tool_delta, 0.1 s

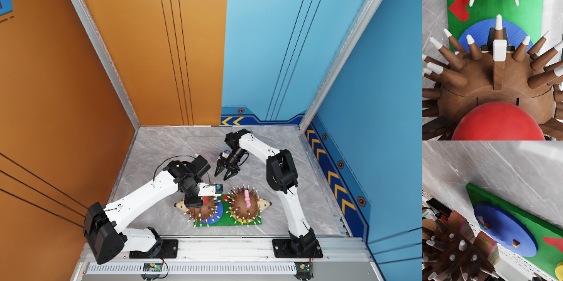R 44 778 421, -55 67 -50, 79 60 -7, 56. L -56 722 285, 22 98 2, 2 2 -100, 62. Camera 884, 0 76 65, 100 1 0

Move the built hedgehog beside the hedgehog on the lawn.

R500500500500500500501 L505496511500498499458
